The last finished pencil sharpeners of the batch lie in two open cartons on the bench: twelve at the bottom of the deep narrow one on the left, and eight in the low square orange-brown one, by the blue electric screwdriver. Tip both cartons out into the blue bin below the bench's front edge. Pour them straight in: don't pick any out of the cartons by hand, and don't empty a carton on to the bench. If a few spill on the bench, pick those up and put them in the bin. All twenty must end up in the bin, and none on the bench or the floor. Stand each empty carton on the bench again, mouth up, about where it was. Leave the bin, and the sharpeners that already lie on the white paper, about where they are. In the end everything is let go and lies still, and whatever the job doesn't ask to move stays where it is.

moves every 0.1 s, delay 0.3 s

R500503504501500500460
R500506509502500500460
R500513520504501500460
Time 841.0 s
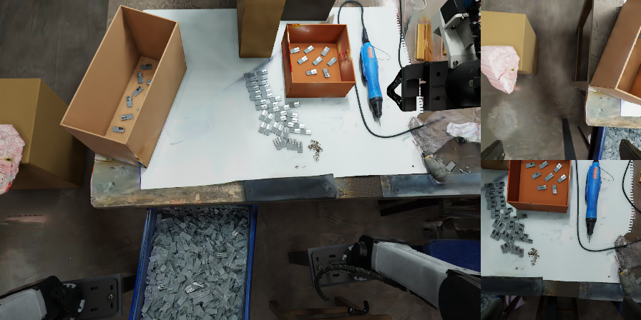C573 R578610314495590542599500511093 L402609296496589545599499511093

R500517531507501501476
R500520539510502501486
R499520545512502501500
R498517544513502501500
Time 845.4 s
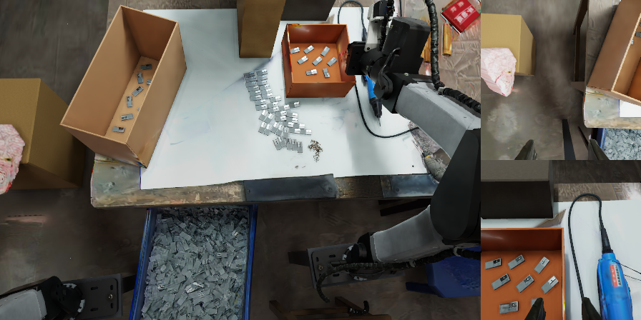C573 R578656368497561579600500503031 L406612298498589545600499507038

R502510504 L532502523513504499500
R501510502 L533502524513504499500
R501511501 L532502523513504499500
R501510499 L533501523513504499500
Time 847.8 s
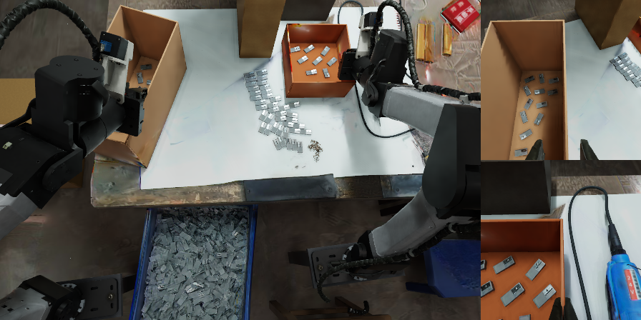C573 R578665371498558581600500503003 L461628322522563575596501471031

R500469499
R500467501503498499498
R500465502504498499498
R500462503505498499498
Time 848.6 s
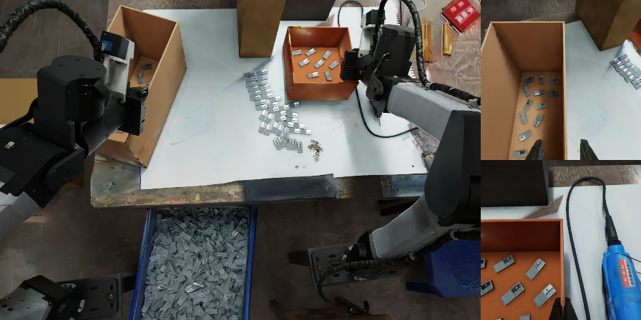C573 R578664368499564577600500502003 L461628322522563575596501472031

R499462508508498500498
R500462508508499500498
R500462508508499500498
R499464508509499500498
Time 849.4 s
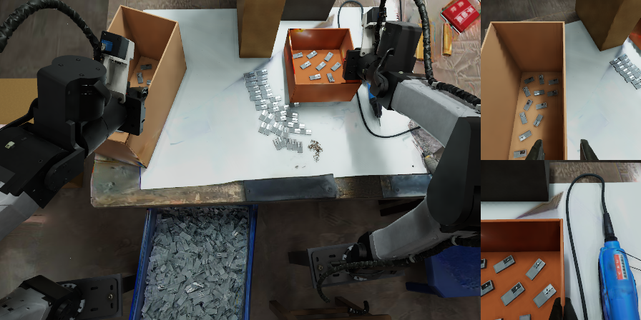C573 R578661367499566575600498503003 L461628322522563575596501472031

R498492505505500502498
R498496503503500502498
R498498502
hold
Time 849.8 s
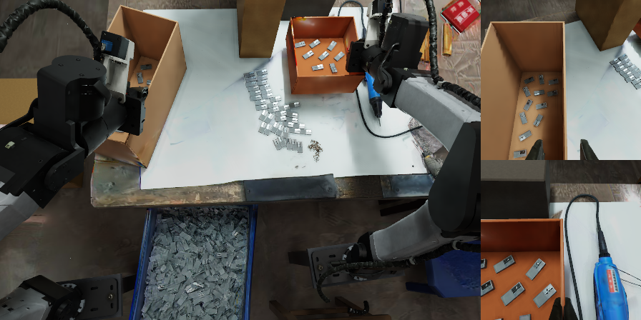C573 R579655370499562579600497503003 L461628322522563575596501472031

hold
R500502499
R501503499
R500503498
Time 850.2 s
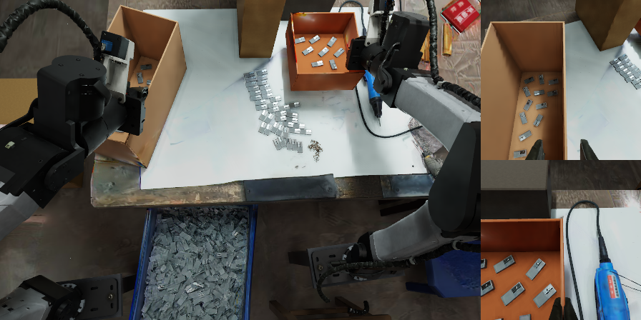C573 R578654371498559580600499503003 L461628322522563575596501472031

R500503498
R500503498
R500503499
R500503499
R502500492497501500498 L502504502
R504497486496502500498 L503509505
R506492473492503500498 L505517508500500499500
R508489461489505500498 L507526511
R508493461487506500498 L506529509
R507499456484507500498 L504530506
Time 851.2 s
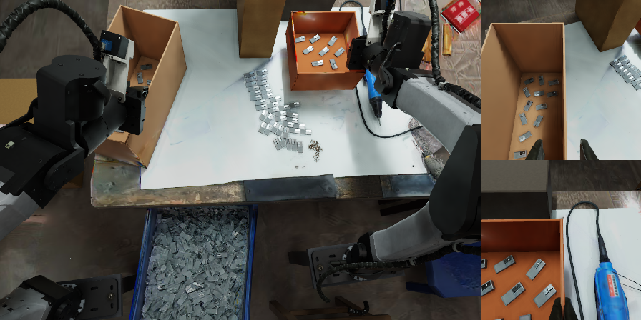C573 R578652369498559580600499503003 L461628323522562575596501472031

R505507452481507499498 L504526505
R503510447478508499498 L504525505
R502512458482506499498 L503522504
R496511458482505499498 L502521502
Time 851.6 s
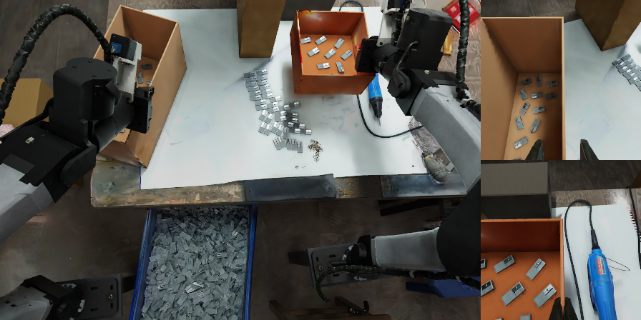C573 R579643359500564577600501499003 L462634325522562576596501472031

R488511457481504498498 L502519501
R483508451479504498498 L502521501
R488507461483503498498 L501521500
R489503462484504498498 L501520500
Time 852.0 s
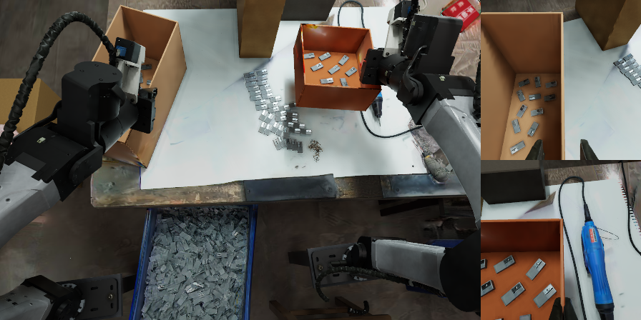C573 R577642348504572569600501494003 L463636327522561576596500472031

R489502462484504497498 L501518499
R484500457483504497498 L501517499
R487501464485502497498 L500518499
R488502462485502497498 L500517498
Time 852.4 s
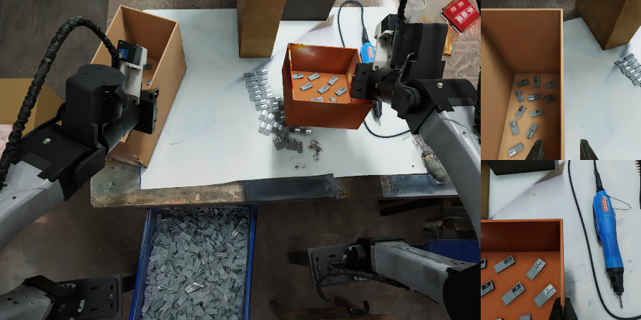C573 R572642338503579561600501494003 L463638327522561576596500472031

R488504459483503497498 L500516498
R484504454482503496498 L500516497
R489504462484502496498 L500516498
R490504460484502496498 L500514498498500500470
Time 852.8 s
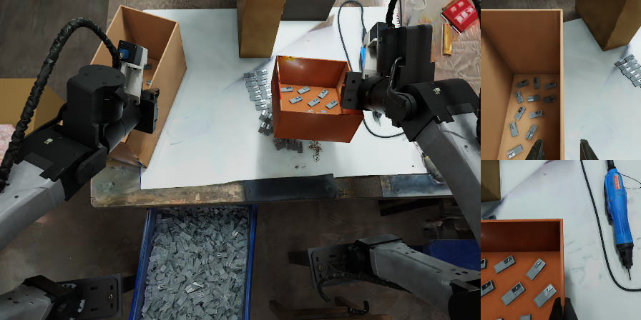C573 R564640329503584554600501493003 L463639328522560577596500472031

R490504458483502496498 L501508499499500500470
R486504452482502496498 L498504500500499500489
R490504460484501495498 L500504499
R492504459483502495498 L501504498
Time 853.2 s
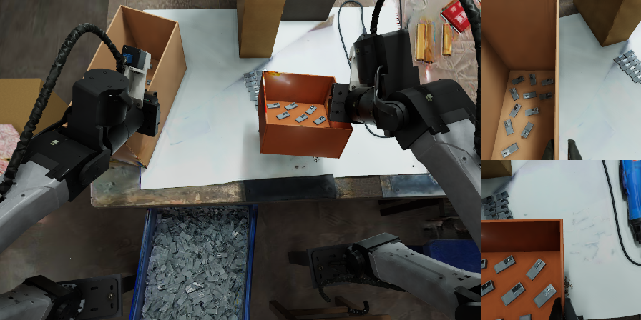C573 R557639321501588547600503494003 L464642327522561576596500471007

R492505456482502495498 L501504498
R488505452481501495498 L501504498
R493507459483500494498 L501504498
R494507457482501494498 L501504498
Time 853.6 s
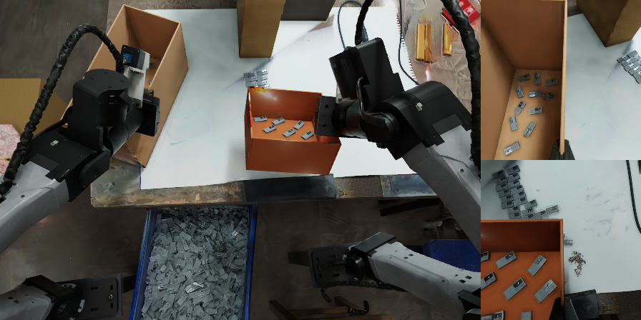C573 R549637312498592540600505494003 L464641327521561576596501472002

R493508455481501494498 L501504498
R489507451480501494498 L501504498
R494508459482500494498 L501504498
R496510458480500493498 L501503498
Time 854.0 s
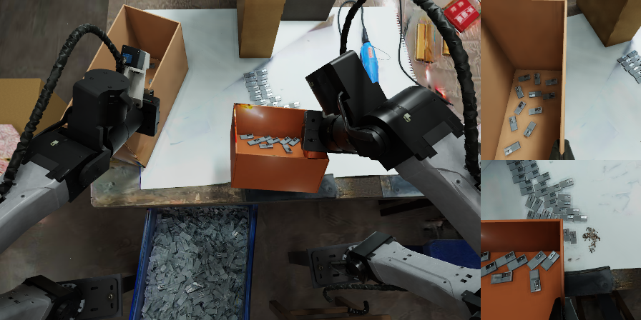C573 R542637303495595532600507494003 L464641327521561576596501472002

R495512456479501492498 L501502498
R490512452478500492498 L501500498
R494511458480499492498 L501500498
R496513458479500492498 L501497498
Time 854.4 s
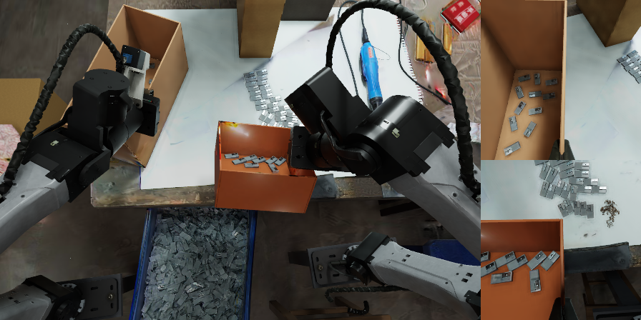C573 R535636294491597523599511494003 L464641327521561576596501472002

R497515457478500490498 L501493498
R493517452477499490498 L501490498
R497515458480498490498 L502489498
R498515458478499489498 L502483498
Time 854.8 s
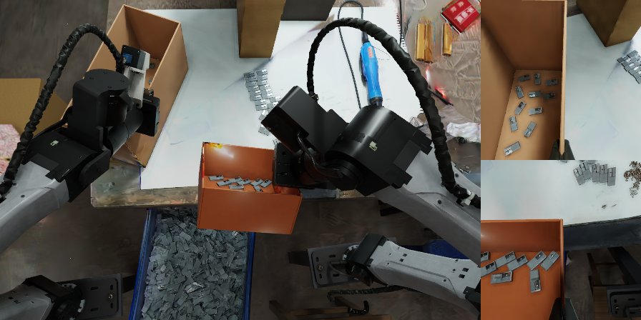C573 R528638284488599512599513493003 L463641327521561576596501472002

R499517456477499488498 L501477498
R497521453475499487498 L501472499
R495522447472498487498 L500466500
R495523447471498488498 L500462500
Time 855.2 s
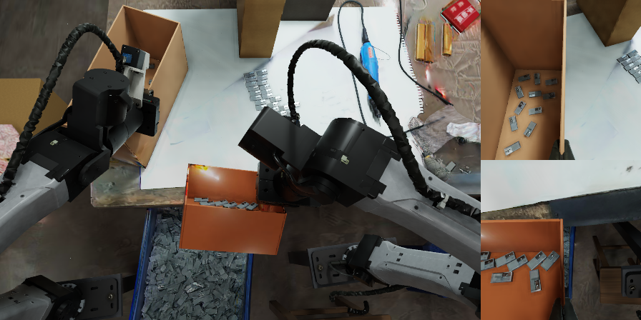C573 R521640275486599499599514491003 L464641327521562575596501472002

R497522450473498488498 L500459501503500499499
R498524449472498487498 L500462503505500499499
R500525447471498487498 L500464504506500499499
R504524450472497486498 L500466506508500499499
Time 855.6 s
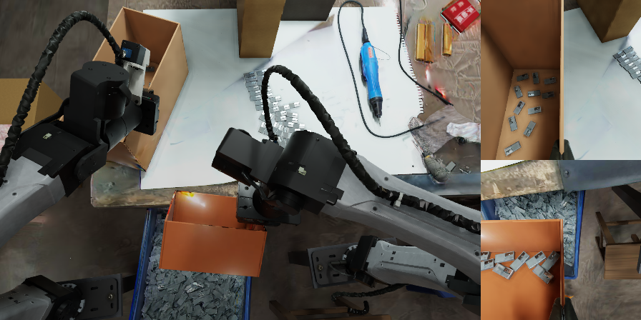C573 R513645264487597482599511489003 L464639326522566572596499471002

R504524448470497487498 L500466506508500499499
R503523447469497488498 L500467507509500499499
R506520452471497488498 L500467507509500499499
R506520450469497489498 L501468507509500498499
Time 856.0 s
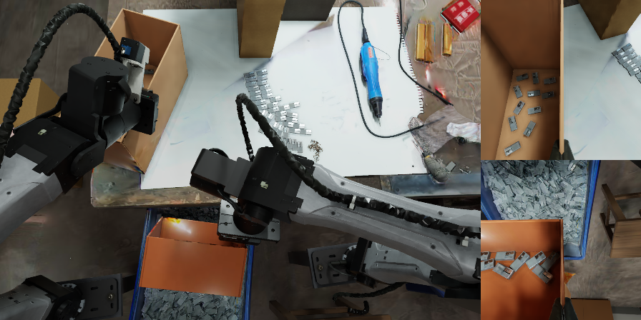C573 R507650254487593465599509487003 L464638325522568570596499471002

R505520448467498489498 L501470507509500498499
R509516454471497489498 L500475506508500499499
R510516453469497490498 L500484505506500500499
R509515452467498491498 L499494504504499500499
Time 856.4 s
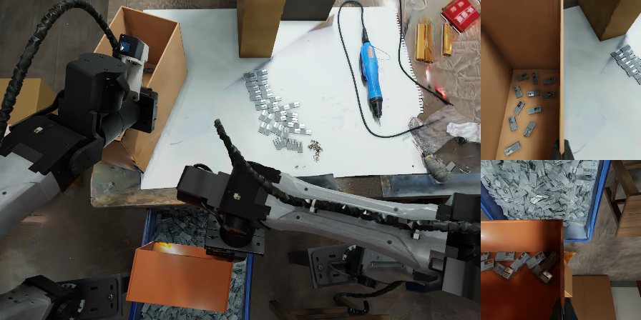C573 R501656245487585449599506485003 L464635325522567571596499471002

R510516450463499491498 L499500504
R511517450461500491498 L499501503
R513509460467500491498 L500502502
R513504464468500492498 L500503501
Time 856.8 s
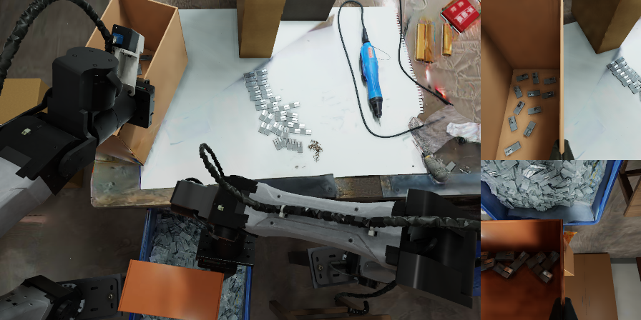C573 R497663234486572432599504484003 L464629326523563574596499471002

R511501467468501494498 L500505500
R513502468469501494498 L499505499
R516503470469500492498 L500506499
R516500474471500492498 L499506499
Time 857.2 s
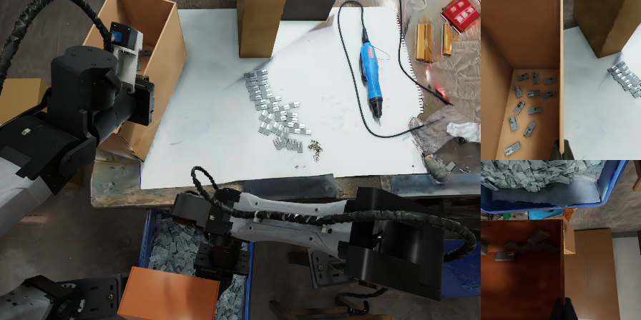C573 R496668228485559421598501482003 L464628327523561576596500471002

R515498476472501493498 L500505499
R515497478473501493498 L500504499
R515495480475500492498 L501503499
R515496480474500492498 L500503499
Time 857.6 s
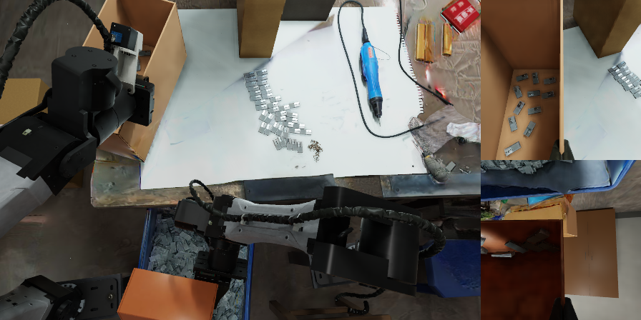C573 R495671223483546413598499480003 L464629327523561576596500472002

R516497481473501492498 L500502500
R517496482475501492498
R517495485478500492498
R517493487481500492498
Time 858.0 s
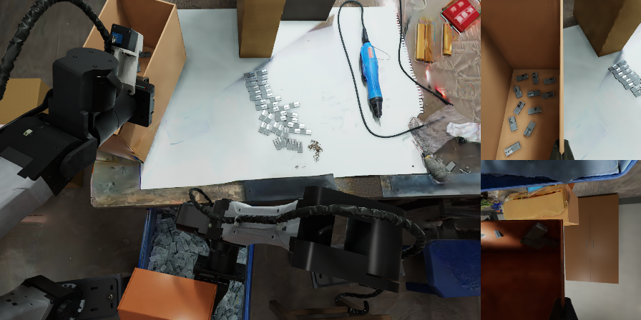C573 R494672221481536408598498479003 L464630327523562575596500472002

R517492489483500492498
R517492489484500492498
R519493489485499491498
R517493490486499491498
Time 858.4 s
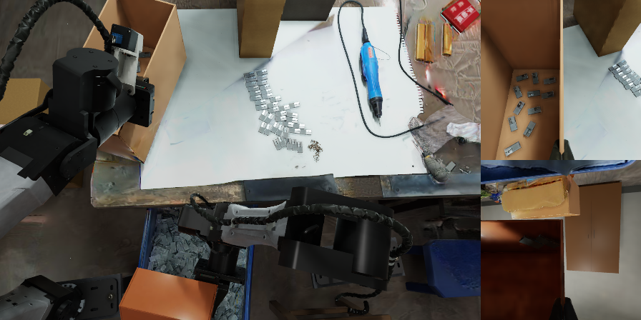C573 R494673219480529406598498478003 L464630327523562575596500472002

R514493492488499492498
R510490495491500494498
R507490497493501496498
R504492498495501497498
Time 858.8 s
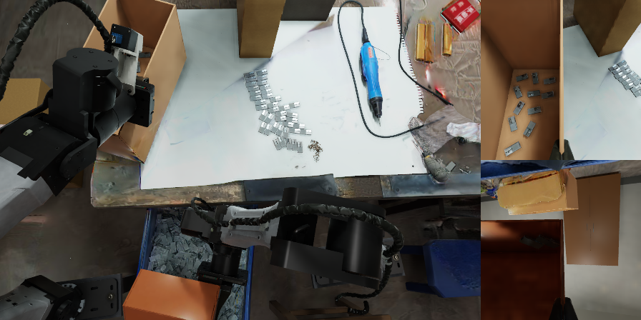C573 R496674218482523405598493480003 L464630327523562575596500472002

R503495499497500497498
R501497500
hold
R497500501
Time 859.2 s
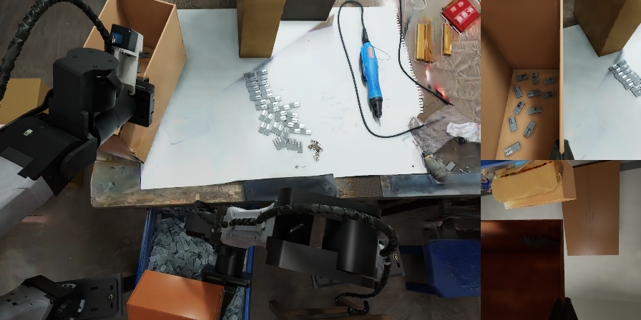C573 R498672217482517403597489480003 L464630327523562575596500472002

R496500502
R497501501
R499502501
R500503501
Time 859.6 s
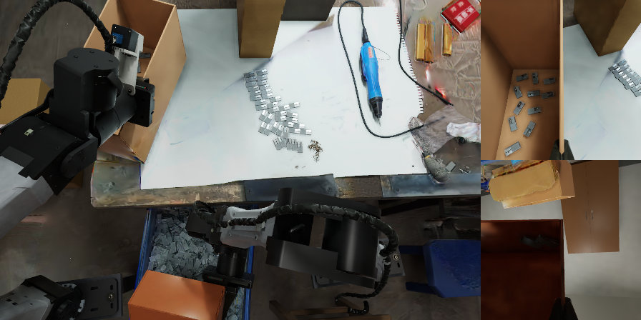C573 R499671216482516403597487480003 L464630327522562575596500472002

R500503500
R500502500
R500502500
R500502501
R500501502501501497498
R501499502500502495498
R501495504499503489498
R502492506498504485498
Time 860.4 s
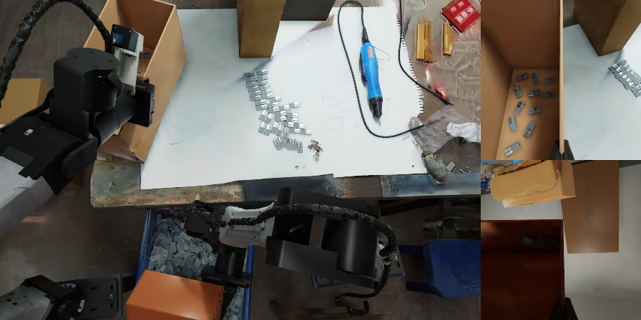C573 R498671216482516403597488480003 L464630327522562575596500472002

R502487508496505479498
R501483511495507476498
R500479512495507474498
R502477511494507474498
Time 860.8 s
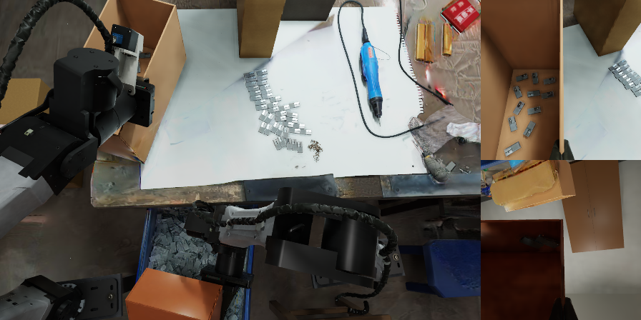C573 R498670217482516403595477479003 L464630327522562575596500472002

R502474511494507473498
R503473510494507473498
R503475509494506476498
R504477508495505479498
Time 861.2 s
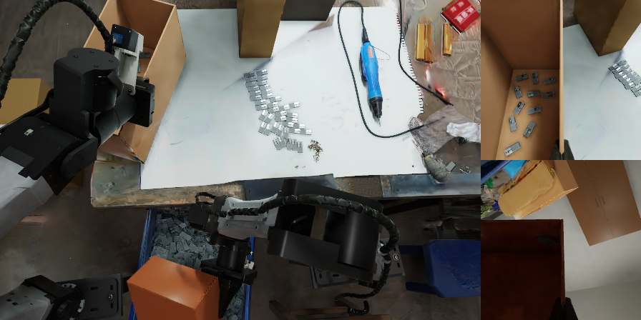C573 R498667220479515403583451474003 L464630327522562575596500472002

R503482505496504485498
R504486503498502490498
R503488501499501494498
R503489501499501496498
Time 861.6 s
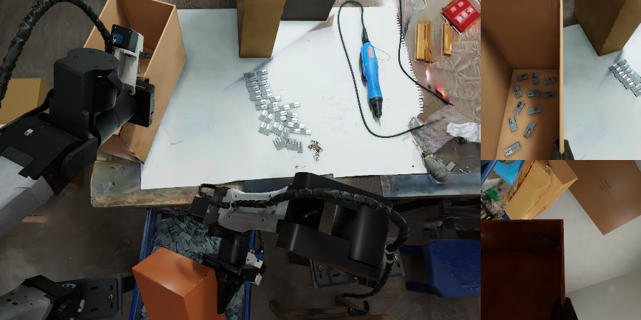C573 R498663223477514404571434473003 L464630327522562575596500472002

R502489501
R502489501
R502491501
R501494501
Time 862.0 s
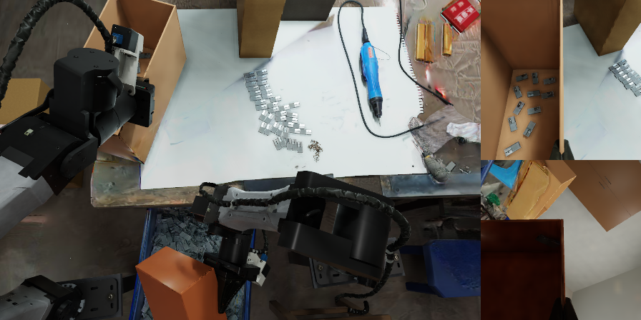C573 R498662223477514404568432474003 L464630327522562575596500472002

hold
hold
hold
hold
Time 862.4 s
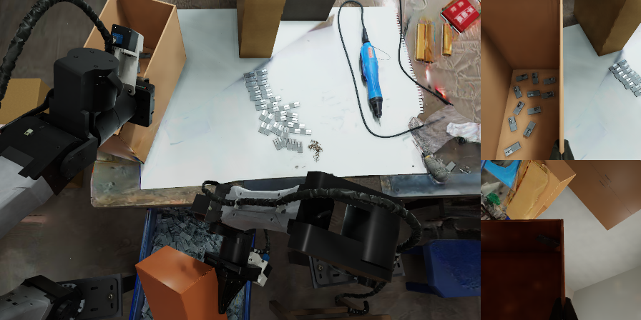C573 R499660223476514404567431473003 L464630327522562575596500472002

R499500501500500499498
R499499501500500498498
R497496501498500495498
R496493502497500491498
R495490502496501487498
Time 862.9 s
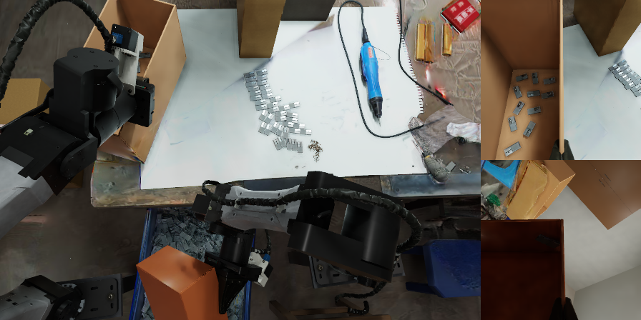C573 R499659223476514404566430473003 L464630327522562575596500472002

R495489502494501483498
R496490501493501480498
R496490501493501479498
R498496516493507482498
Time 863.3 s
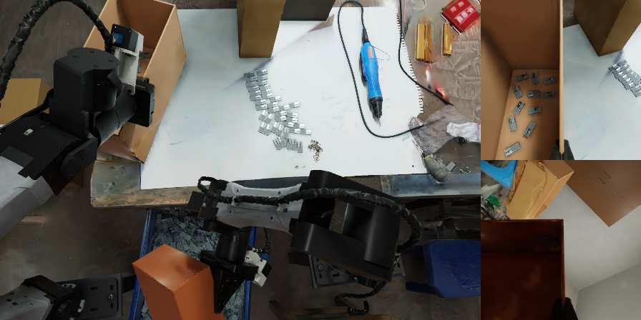C573 R497656224477514404562426474003 L464630327522562575596500472002

R501502530494512485498
R502506537495515488498
R503507509496504492498
R505508476497492494498
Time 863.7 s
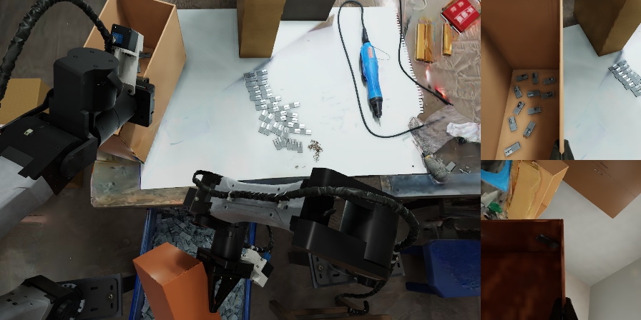C573 R495651227475513404552418475003 L464630327522562575596500472002

R506507457498484495498
R505508481497493494498
R503508515497506493498
R501509536497514493498
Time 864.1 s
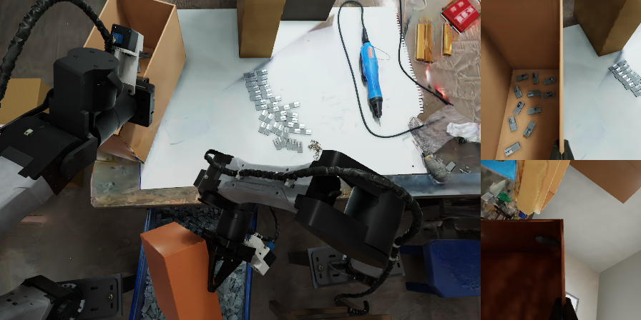C573 R494651229472512405549416475003 L464630327522562575596500472002

R502508512498505495498
R505508477499492497498
R505507457499484498498
R505508481499493496498
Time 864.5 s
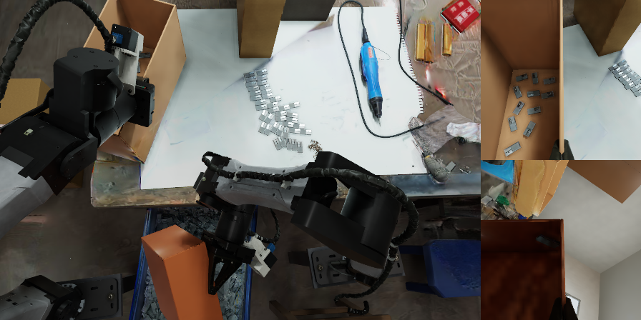C573 R494651234466512407545415473003 L464630327522562575596500472002

R502508516499506495498
R501508536498513494498
R502508512499504495498
R505507479499492497498
